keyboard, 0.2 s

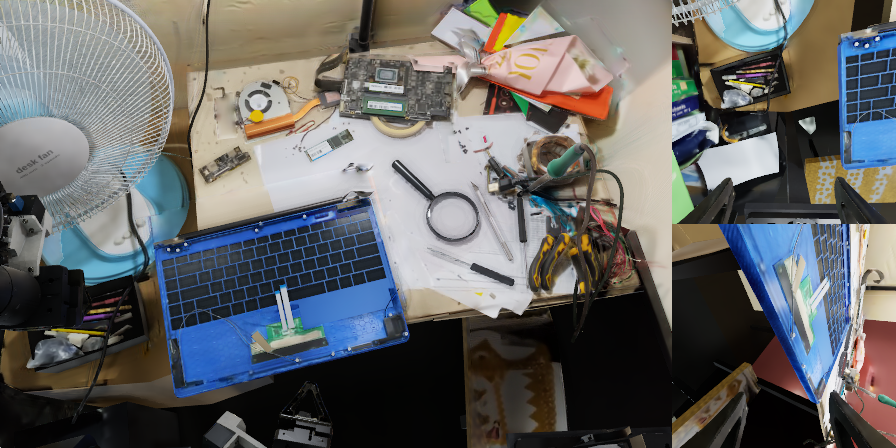R -38 787 55, 10 54 83, 16 -83 53, 60. L -338 681 161, 0 99 14, 100 -1 7, 74. Camera 810, 0 93 36, 100 0 0

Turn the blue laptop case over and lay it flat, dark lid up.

R> a4 f5 i1 q1 l1 L> a4 r2 s2
